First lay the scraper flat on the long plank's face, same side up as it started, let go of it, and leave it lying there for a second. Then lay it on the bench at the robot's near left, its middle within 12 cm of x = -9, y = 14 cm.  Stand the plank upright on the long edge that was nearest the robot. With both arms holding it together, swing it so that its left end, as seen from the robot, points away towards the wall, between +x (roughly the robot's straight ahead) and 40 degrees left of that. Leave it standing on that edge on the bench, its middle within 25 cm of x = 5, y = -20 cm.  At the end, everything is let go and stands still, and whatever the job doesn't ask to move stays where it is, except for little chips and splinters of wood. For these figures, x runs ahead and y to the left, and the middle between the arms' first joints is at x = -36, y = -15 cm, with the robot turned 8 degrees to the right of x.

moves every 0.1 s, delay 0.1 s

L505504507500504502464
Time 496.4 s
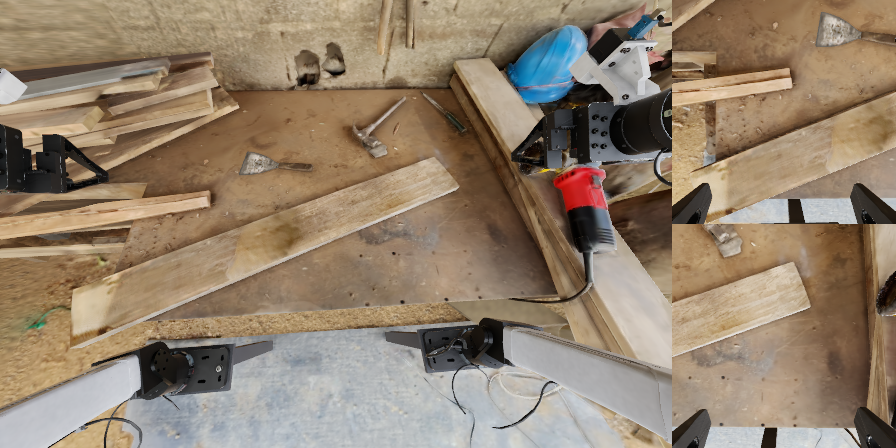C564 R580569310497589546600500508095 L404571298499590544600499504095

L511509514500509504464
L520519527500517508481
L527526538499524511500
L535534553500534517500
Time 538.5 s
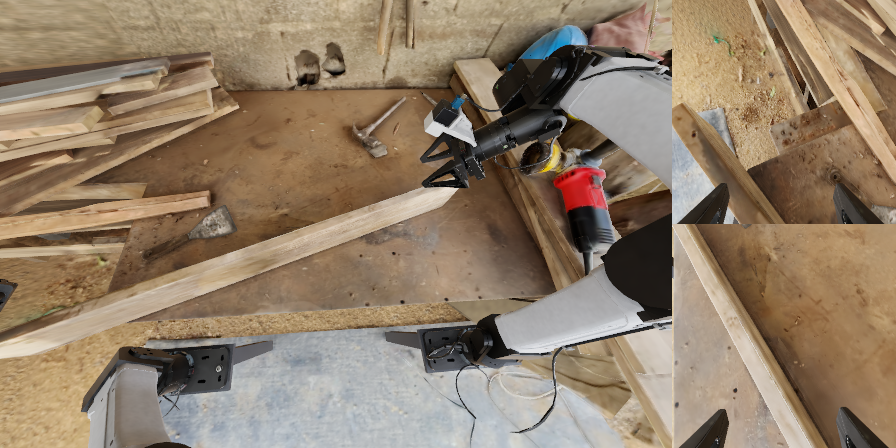C564 R543598323434576499510509599072 L366598258441573534528479594071

R458525473507460486500 L534516479478433510500
R471524480504473490500 L526503478482443516500
R480521487501482492500 L520494481486454521500
R492517495499491495500 L510489482491465522500
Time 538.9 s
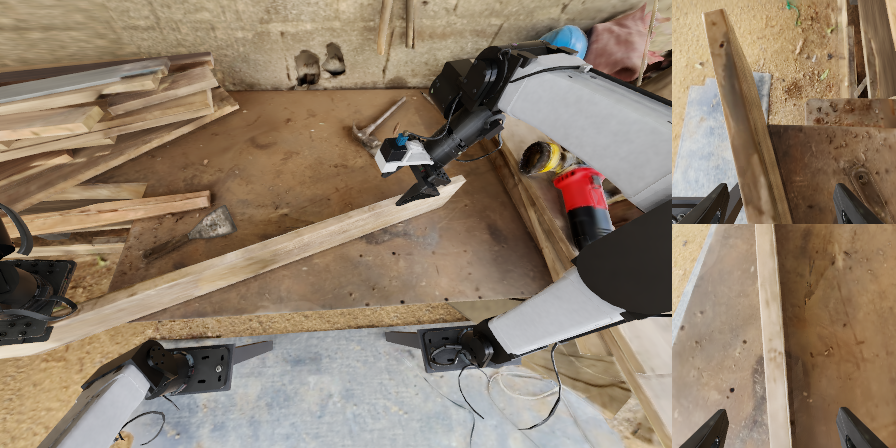C564 R527601315448584484469498595072 L377608259443582495488498599071

R499515500497496496500 L500486482495475520500
R502513501496499497500 L491486480498481517500
R501513500495499497500 L489486485499489513500
R501512500495499498500 L490489490498493511500
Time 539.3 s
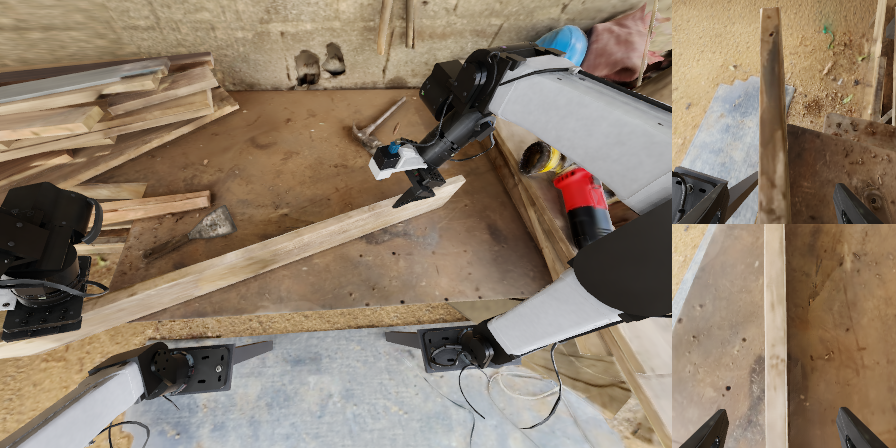C564 R526603314450585484464497593072 L381608257439576478467501595071

R501512499495500498500 L490491493497496509500
R500509499496500498500 L491492494496497508500
R501504498 L492493495496498507500
R500501498 L494495497497499505500
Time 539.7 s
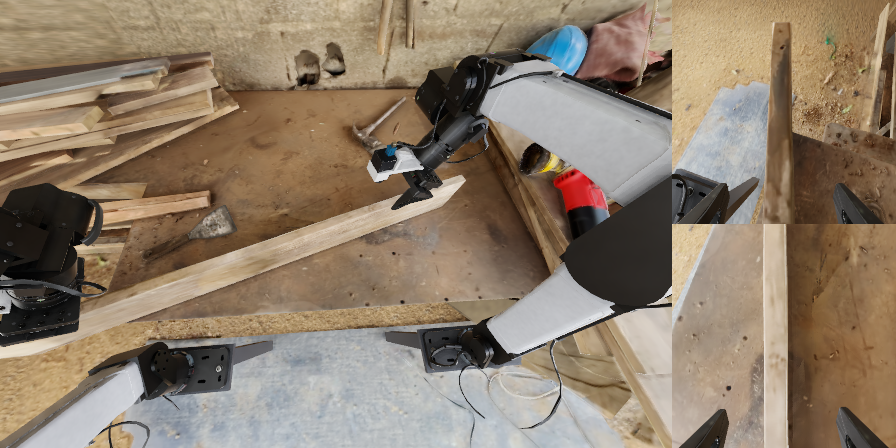C564 R527605315452586481464500593072 L380606255436573476464499593071

R500500498 L496497498498500503500
R500500498 L498498499
hold
hold
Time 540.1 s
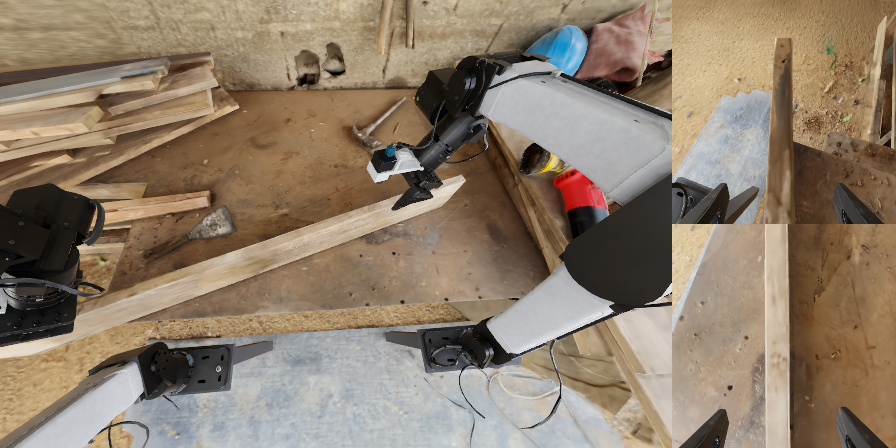C564 R527606314452586481464501593072 L378605255433570474463499593071

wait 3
R500508500 L500510500
R500516499 L501518500
R501530498 L501532500
R501539498 L502543500499501499500
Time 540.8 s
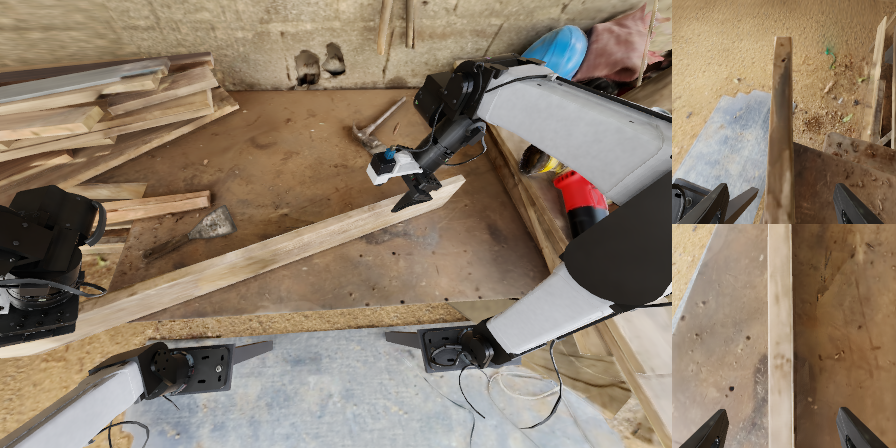C564 R527608313453586479464502593072 L378607255433570474463500593071

R500536501 L501541502
R499529505503501502500 L500535505
R498517508504501502460 L500521507504501500460
R498510507503501502460 L500513506503501500460
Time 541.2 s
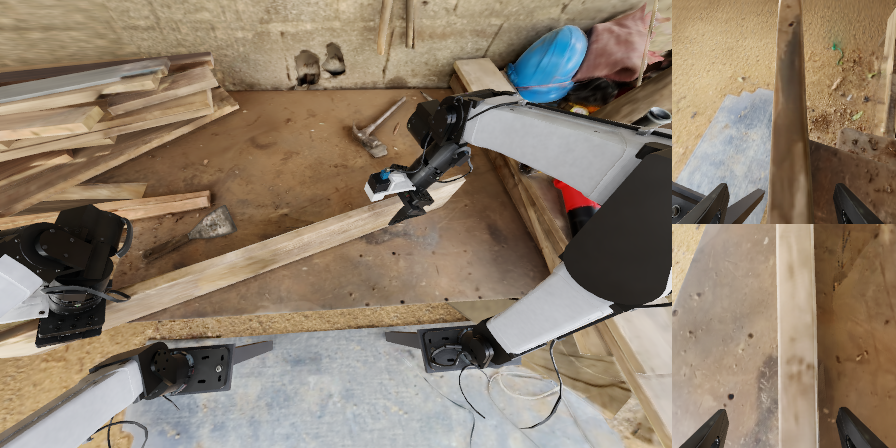C564 R528618311453585478464504593062 L379618254434570472463503593062

R499505505503501502460 L501508504502501500460
R500503502501501501468 L501507501501501500467
R501503500500501501478 L502507500500501499477
R501503499500501501479 L502507500500501499477
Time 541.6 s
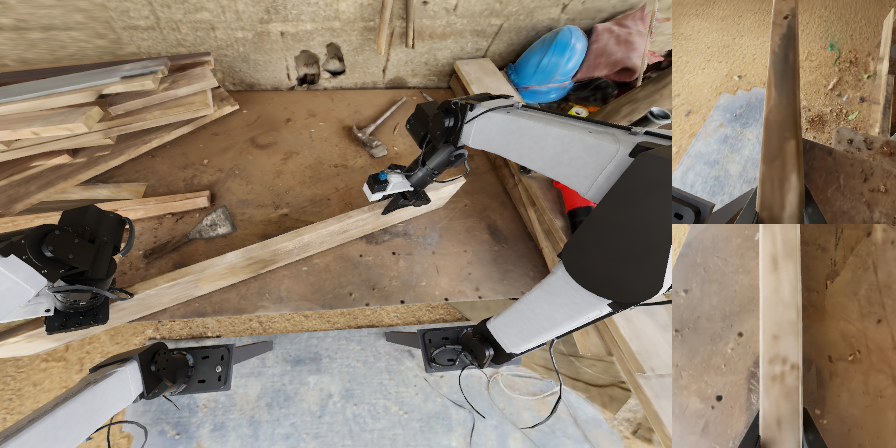C564 R527619313452586480464501593022 L378618255434570473463501593023

R501503499500500500479 L502507500500501499477
R500503498500500500479 L502507500
R500503499 L502507500
R501503499 L502507500
R501503499 L502507500
R501503499 L502507500
R501503499 L502507500
R501503499 L502507500
R498491499500501502490 L498494500500501502490
R495478499501501505490 L495481499500501504490
R491465496501501507490 L489468501500502507490
R486452494502502509490 L484455503500503509490
R480445487503504509490 L473450507501504510490
R474442480504506508490 L464450511502506511490
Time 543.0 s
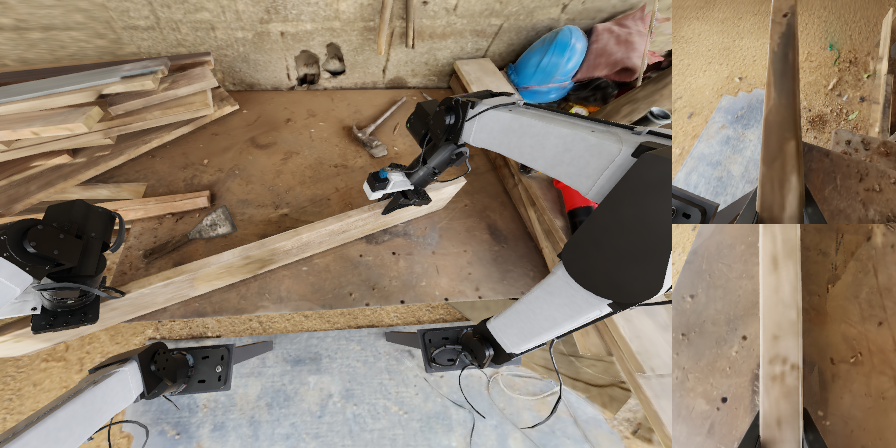C564 R526617312451585479464503593022 L377614255434570473464502593023

R469437471504508508490 L455449514503507511490
R466436466504509508490 L449446518503508511490
R462445462504511509490 L444452524504510512490
R459454460504512510490 L440459529505511512490
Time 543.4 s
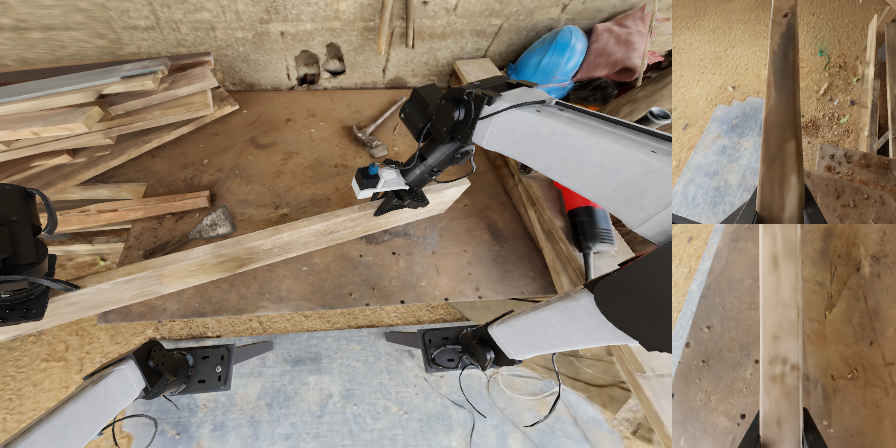C564 R519607305450585483471502596022 L366603258432569477470502595023

R451463455505515511490 L433467536506514512490
R442465452506516513490 L425467543508515514490
R435463450508518515490 L423462549512517515490
R431460449508519517490 L424458553514519516490
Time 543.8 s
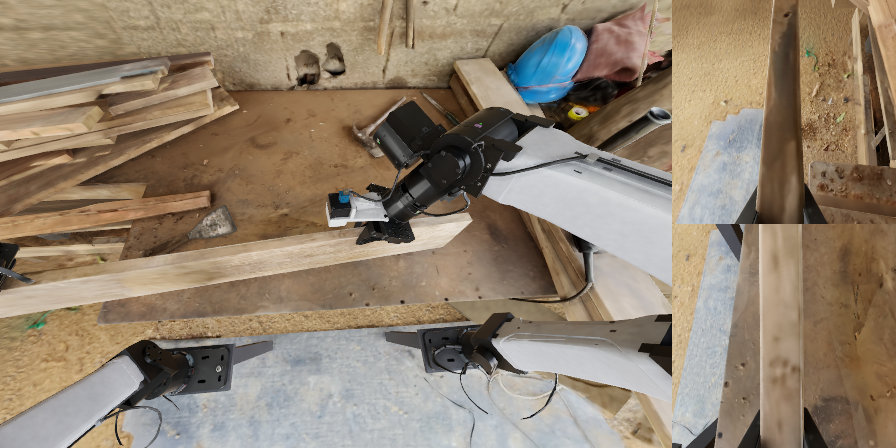C564 R508604287452587487486506599022 L350602264431570484484507599023

R433458446508520519490 L432454555515520517490
R435458443507521520490 L440451556515521518490
R444459439505522520490 L456451556514521518490
R451459437503523520490 L468450556514522518490
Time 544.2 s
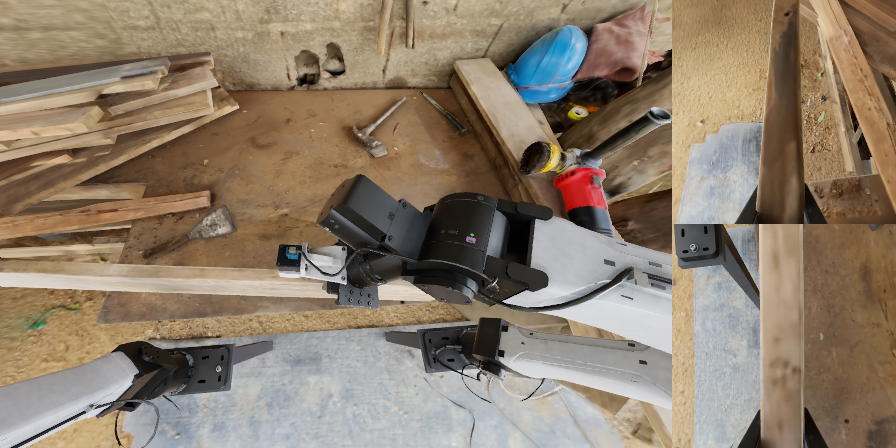C564 R493604265452588500506504600022 L334602275430571500505505600023

R464460438502523520490 L487450553514521517490
R474461440502523520490 L500449552514520517490
R490464443501523519490 L521450552515520516490
R502466445501522517490 L537451550516519516490
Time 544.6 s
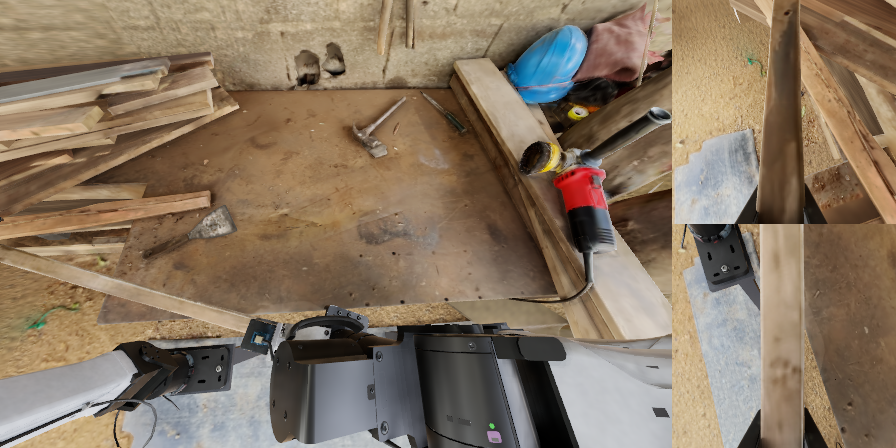C564 R488603242453588511527503596022 L335602286433572516527503596023

R517470450501521515490 L552453545517516515490
R525471456501520513490 L561456544517515513490
R528472465501518513490 L565458545517513512490
R530473471501517512490 L566461544517512510490
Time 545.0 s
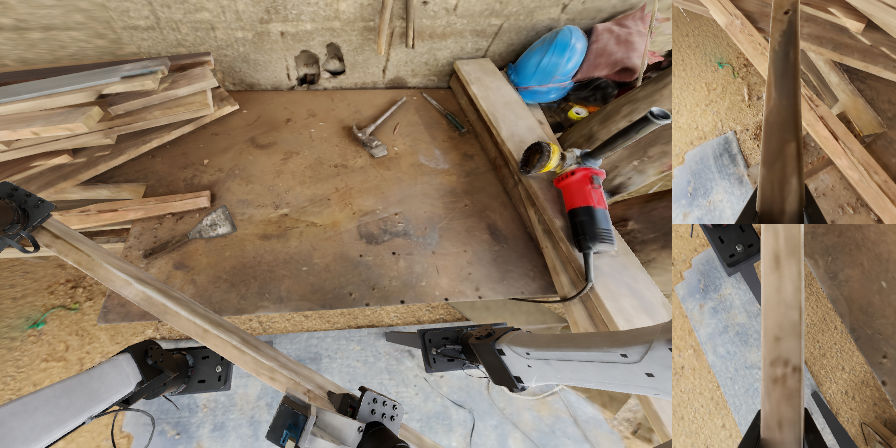C564 R498604224455587522545501589022 L356601297437572531545502589023

R529474478501515511490 L565463545517510509490
R528474481501515510490 L564465545517509507490
R525475487502514509490 L563465548517509507490
R523476492503514509490 L563465552517509506490
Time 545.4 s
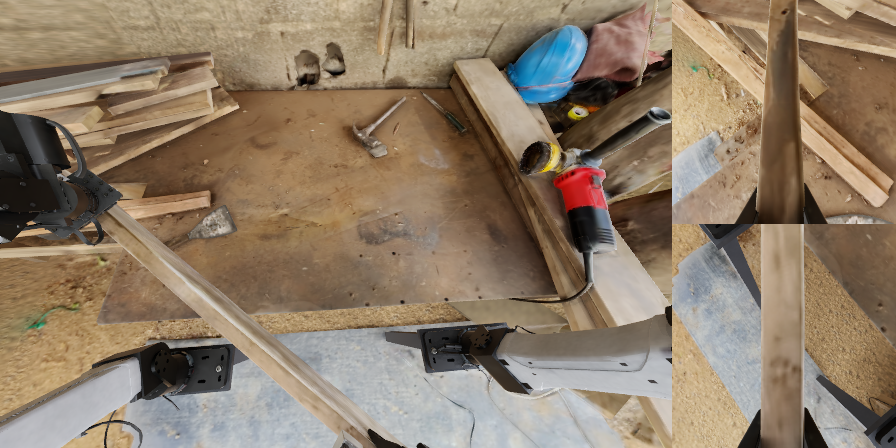C564 R511604213459587528558501582022 L381601306443572540559502581023

R519477499503514509490 L563462558518508505490
R518477505505514509490 L563459562519508504490
R515477511505513508490 L561458564519508503490
R513478514505512508490 L559458564518508503490
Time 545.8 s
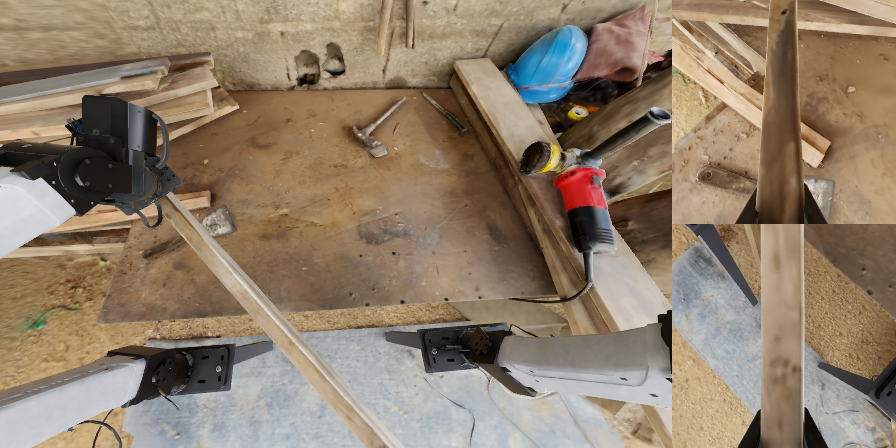C564 R520604209464587534569501573022 L405602319449572547570502572023

R510480519505512508490 L556461566517507503490
R508482523505512508490 L556463568517507502490
R506488528505511507490 L553468571517507502490
R504494533505511507490 L550471572518507501490
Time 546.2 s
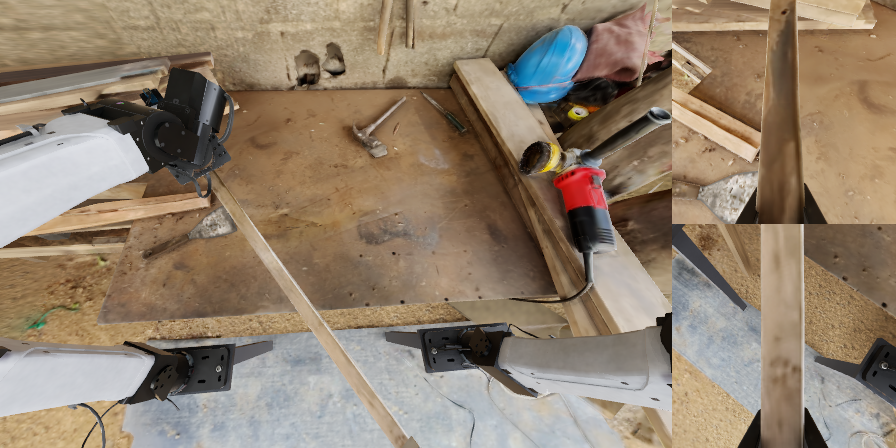C564 R525605211469587539578500562022 L426602336456572554579501562023

R501499539506510507490 L547473575518506500490
R499500542506509507490 L545473578518506500490
R496499544505509507490 L542471578518506500490
R494498544505508507490 L538468576518506499490
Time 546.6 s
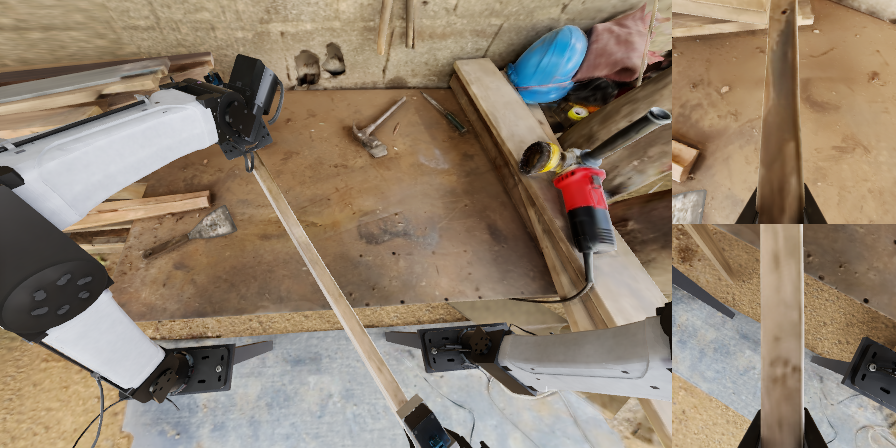C564 R527610220475586543585499552022 L445606356464571560586500552023

R491493541505506507490 L529463567518504499490
R490490538505505508490 L524458561518503500490
R489490532505503508490 L517457551518502500490
R490491527505502508490 L512457544518500500490
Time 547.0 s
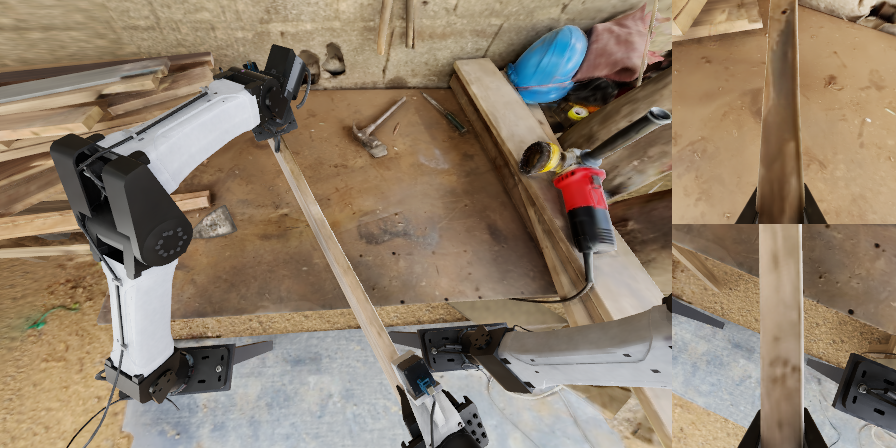C564 R527614230480587546590498544022 L457610373470571563590499544023

R490494520505501508490 L505461533518499499490
R491496515505500508490 L502463526518498499490
R492497511505499508490 L499465520518497499490
R493497509505499507490 L499468519517497498490
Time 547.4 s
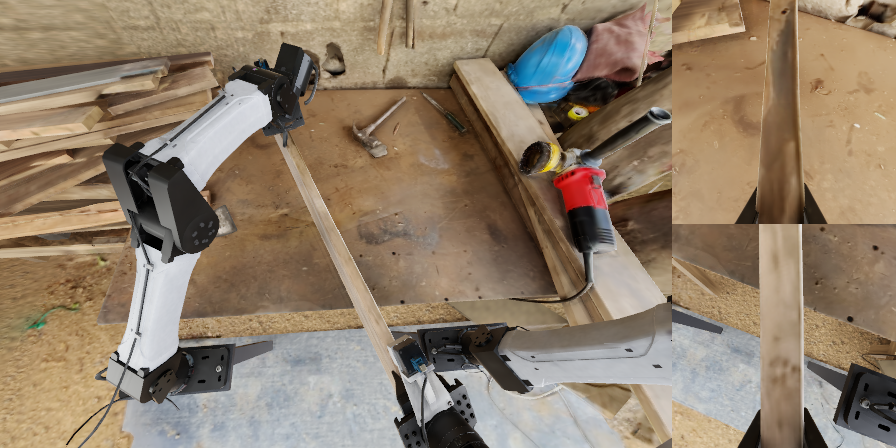C564 R527617233480586546591499542022 L460612378471571564591500542023

R494497506504500506490 L500476515515498499490
R495496504504500506490 L501478513513498499490
R497496504504500504490 L502483511511499499490
R500497506505500503490 L503483510510499499490
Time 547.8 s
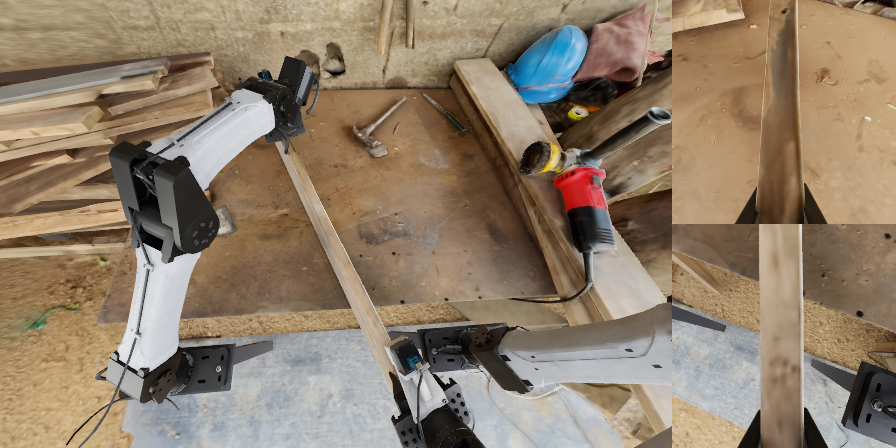C564 R526620232479587544591501542022 L459618377470572562591502542023

R501500505504500501490 L503495505506500499490
R503504503503500500490 L504506501502501500490
R503504503 L503503501
R503504503 L504502501
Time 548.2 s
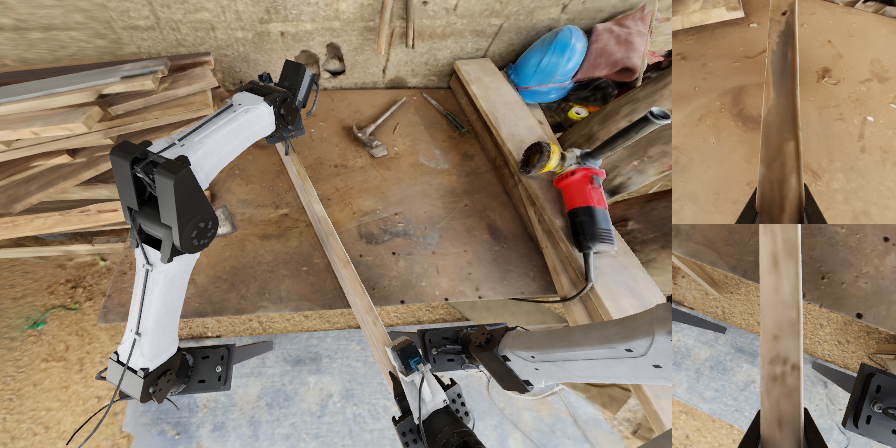C564 R526619233478586545591501542022 L459619377469572562591502542023

R503504503 L504502501
R503504503 L504502501
R503504503 L503502501
R503504503 L503502501
R503504503 L503502501
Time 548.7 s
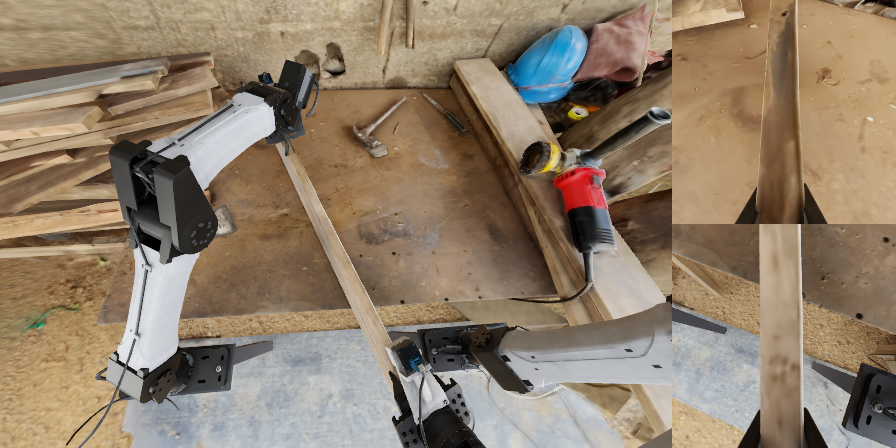C564 R526619233478586546591501542022 L459619377469571563591502542023

R503504503 L503502501
R503504503 L503502501
R503504503 L502502501
R501502501501500500540 L501502501500500500540
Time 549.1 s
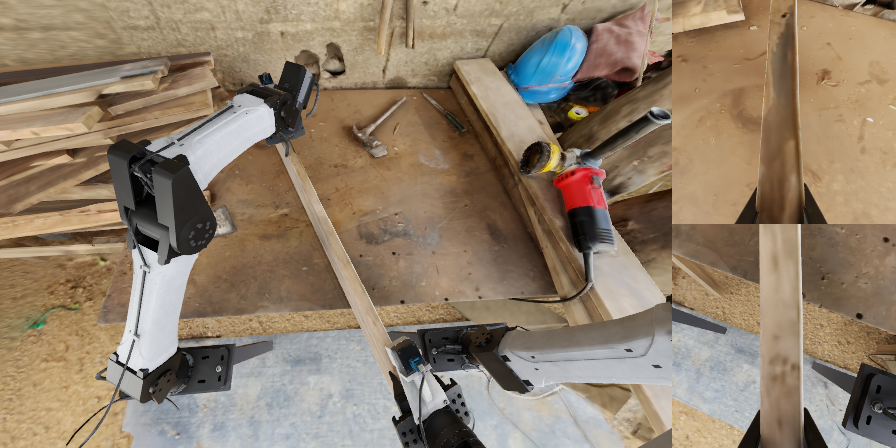C564 R526619233478586546591501542022 L459619377469571564591502542023

R499499500500500501540 L500501500499500501540
R499499500500500501540 L500501500499500500539
R497497500500500502512 L500500501499500500510
R497491500501500503506 L502493498500500501505
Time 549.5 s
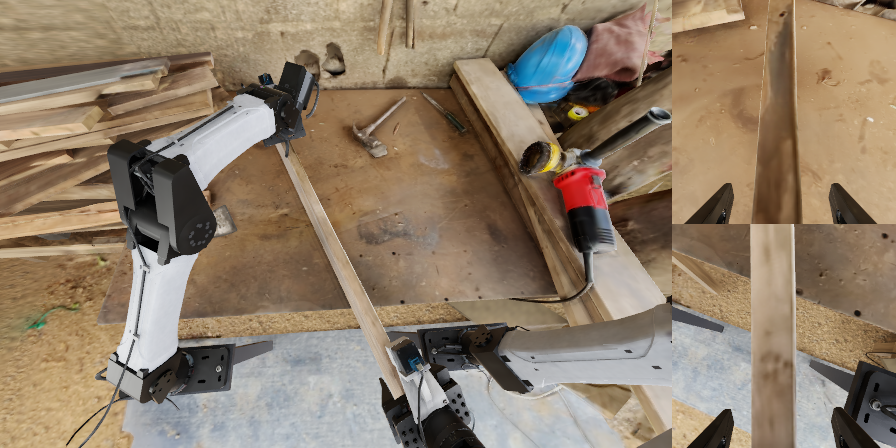C564 R527620232479587545591500542068 L459619377469571563591502542068

R496485501 L504486494501501501500
R496473501501499503500 L505472489503500502500
R496462501501499503500 L507458484505500503500
R492455501 L502446476506500502500
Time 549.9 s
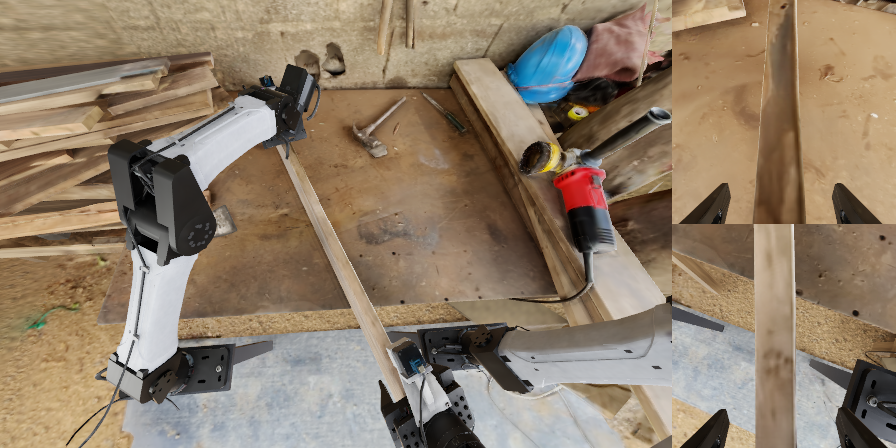C564 R527617232479587545591500542071 L459619376468571563591505541070

R490453502 L495441470507500500500
R487456503 L484442465506499499500
R485461505504499500500 L481445465506499499500
R487469506504499499500 L484454473506499499500
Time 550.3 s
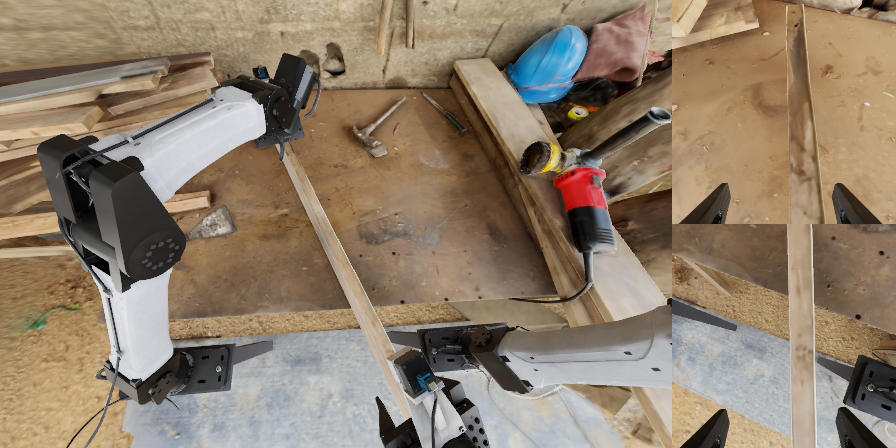C564 R522604229477587543591504541071 L458607365468569564592506540070

R489474506504499499500 L488463480505499499500
R494482507504499500500 L493475491504499499500
R497488507504499500500 L496484496503499499500
R499492507503499500500 L498488498
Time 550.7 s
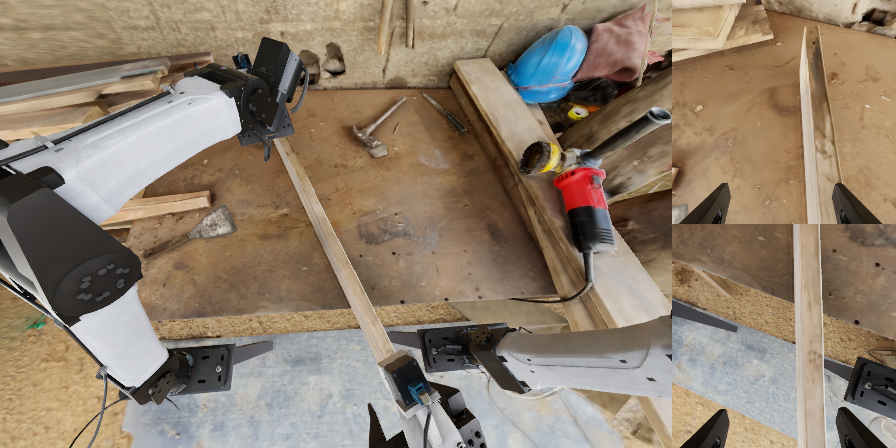C564 R519599229478587543591502541071 L455599359468568566591504540070

R497492506503499501500 L498487499
R496492505502499502500 L499485500503499499500
R496492505502499502500 L499484500503499499500
R496492505502500502500 L499485500503499499500
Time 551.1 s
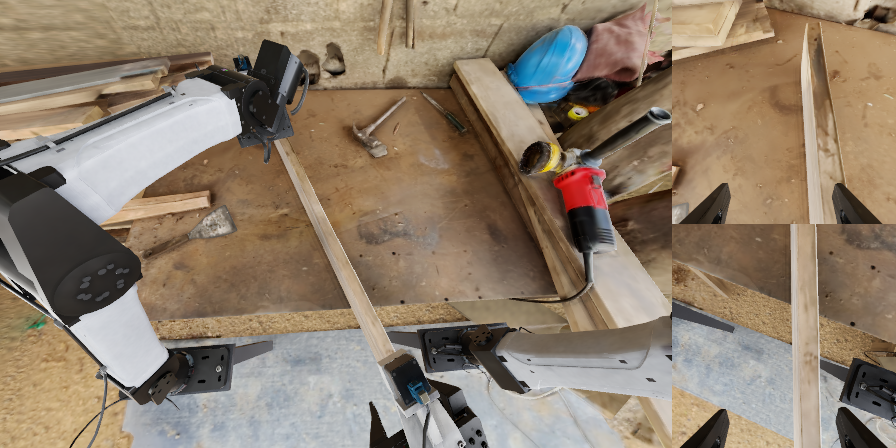C564 R519599230479587544591501542071 L455600358467568565591505540070

R497494504502500502500 L499485500503499499500
R498496503 L500487501
R499498502 L500492501
R499499501 L500498500
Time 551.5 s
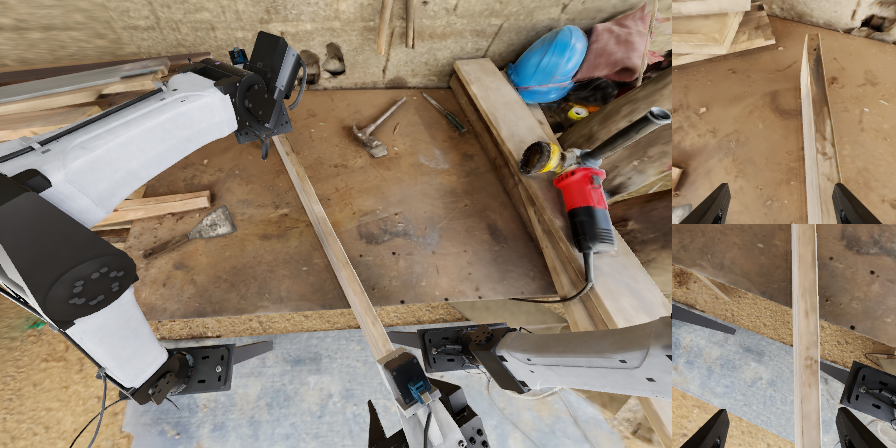C564 R519597231478587545591501542071 L454596358467567567591504541070

R500499501 L500502499
L500503500
L500503500
L500502500
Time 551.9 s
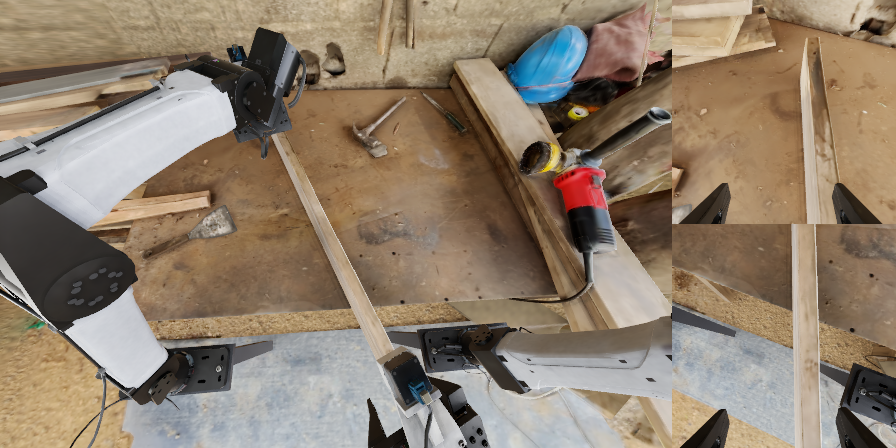C564 R519597231478586546591501542071 L454596358467566567591503541070

L501502500
L501502500
L500502500
L500502500
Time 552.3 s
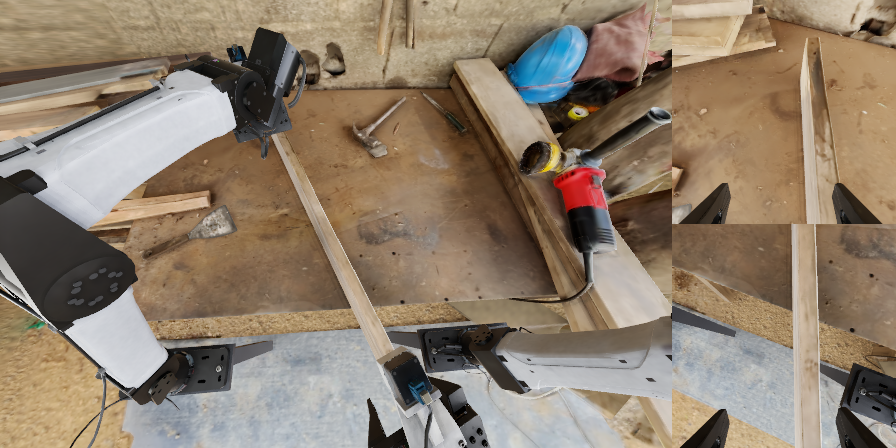C564 R519597231478586546591501542071 L454596358467566567591503541070

hold
L500502500
hold
hold
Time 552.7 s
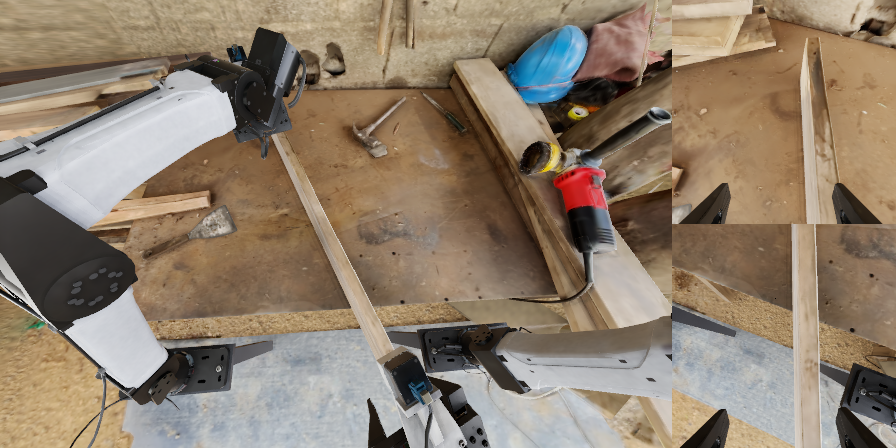C564 R519597231478586546591501542071 L454596358467566567591503541070

L501502500
L501502500
hold
hold
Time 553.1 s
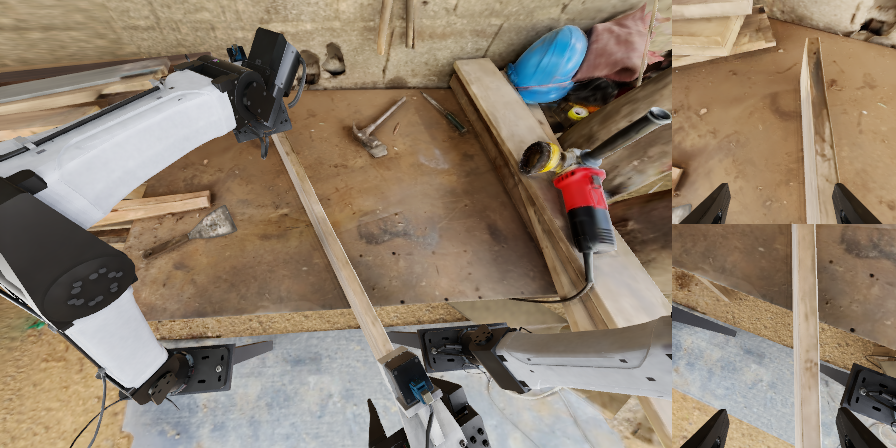C564 R519597231477586546591501542071 L454596358467566567591503541070

done
